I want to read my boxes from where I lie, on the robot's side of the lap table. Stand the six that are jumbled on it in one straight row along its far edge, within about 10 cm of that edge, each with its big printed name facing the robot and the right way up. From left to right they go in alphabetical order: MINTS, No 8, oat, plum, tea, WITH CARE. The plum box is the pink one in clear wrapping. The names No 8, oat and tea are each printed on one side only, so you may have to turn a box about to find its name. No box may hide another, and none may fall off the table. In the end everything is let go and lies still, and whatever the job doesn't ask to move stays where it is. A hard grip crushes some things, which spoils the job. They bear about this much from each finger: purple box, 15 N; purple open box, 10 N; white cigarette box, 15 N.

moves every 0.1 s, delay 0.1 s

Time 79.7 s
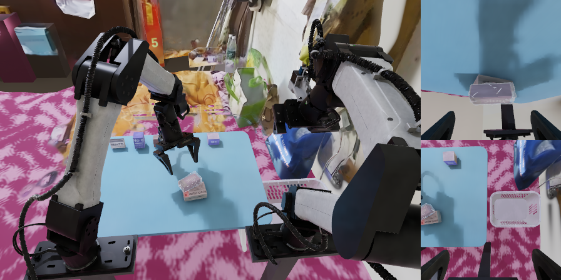C542 R556597370494590544599500512092 L486646379531586460580499560085

L507499487492498496500
L507499486491498496500
L507498486491498496500
L507498486491498496500
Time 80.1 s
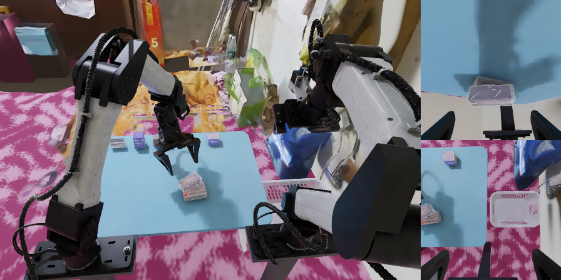C542 R556597370494590544599500512092 L486646379532586460579499561085

L506498487492498496500
L504497489493499497500
L502496491495499499500
L500497493496500500500
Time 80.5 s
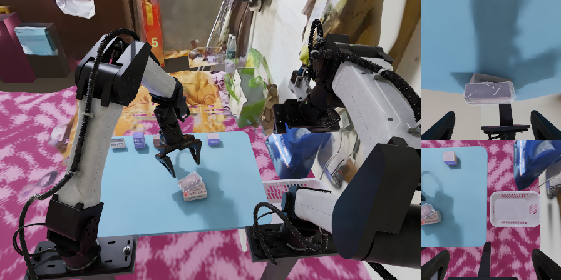C542 R556597370494590544599500512092 L488646377535583457579499562085

L499498495
L499499497
hold
hold
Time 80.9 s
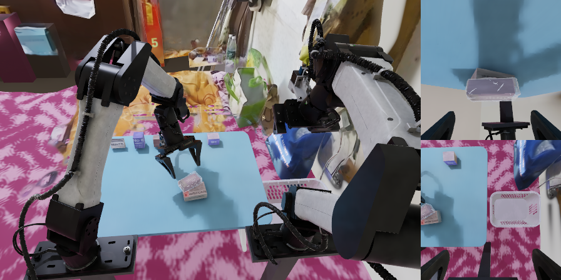C542 R556597370494590544599500512092 L488645376535582455578500562085

hold
hold
L499501501501500500509
L499502500501500500509
L501506499501500500505
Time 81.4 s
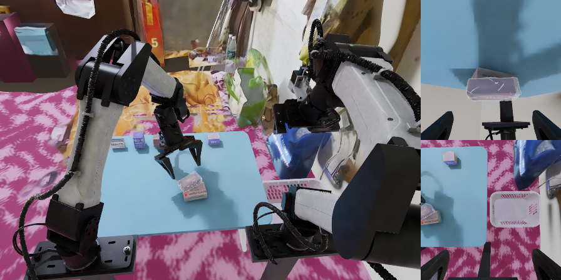C542 R556597370494590544599500512092 L488646376535582454578501562093

L502510500502500499500
L504515500503500499500
L506519501504499499500
L507519502504499499500
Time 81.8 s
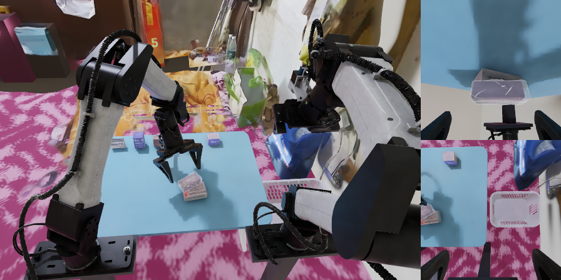C542 R556597370494590544599500512092 L488648372534581452579503561093

L507518503504499499500
L506513506504499498500
L505509506504499498500
L505506508505499498500
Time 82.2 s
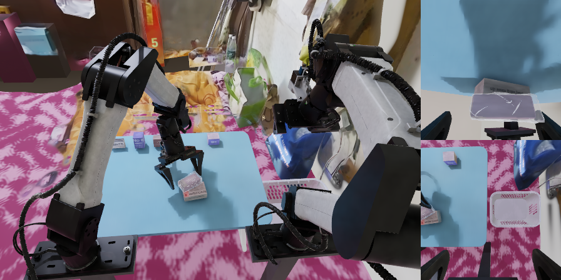C542 R556597370494590544599500512092 L488652371533581451579504561093

L504504508504499498500
L504503508504499498500
L504503508504499498500
L504503508504499498500
